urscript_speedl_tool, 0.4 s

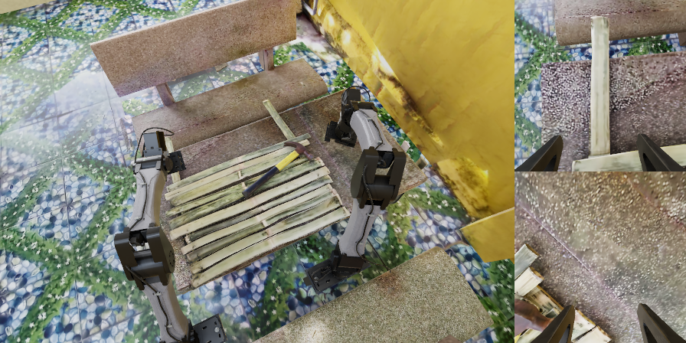R 305 842 555, 3 98 21, 96 2 -26, 62. L -321 833 449, -16 86 49, 95 0 33, 72. Camera 927, 0 89 45, 100 0 0

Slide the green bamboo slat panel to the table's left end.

speedl(in_tool([-0.064, -0.092, -0.017, -0.07, 0.00, 0.30]), a=5) # right
rq_move(82) # right
speedl(in_tool([0.000, 0.000, 0.000, 0.00, 0.00, 0.00]), a=5) # left
rq_move(55) # left
